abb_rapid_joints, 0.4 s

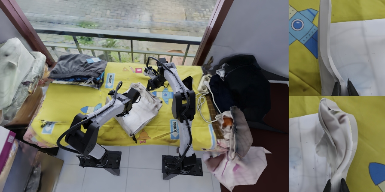R joints 17 134 121 -70 -32 -21, 438 -4 94, -5 54 -84, 63 -64 -45, 10. L joints -29 87 57 -51 -26 -68, 285 160 89, 35 32 -88, 67 -74 -1, 10. Camera -142 -5 976, 51 2 -86, 7 -100 2
T_ROB_R: MoveAbsJ [16.7,134.2,121.4,-69.9,-31.6,-20.8], vmax, fine, tool0;
T_ROB_R: g_MoveTo 10.2;
T_ROB_L: MoveAbsJ [-28.7,86.6,56.6,-50.6,-26.5,-67.7], vmax, fine, tool0;
T_ROB_L: g_MoveTo 10.4;

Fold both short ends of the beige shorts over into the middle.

T_ROB_R: MoveAbsJ [16.7,134.4,121.6,-70.3,-31.1,-20.7], vmax, fine, tool0;
T_ROB_R: g_MoveTo 6.7;
T_ROB_L: MoveAbsJ [-30.9,102.5,65.2,-48.5,-27.1,-60.9], vmax, fine, tool0;
T_ROB_L: g_MoveTo 7.3;
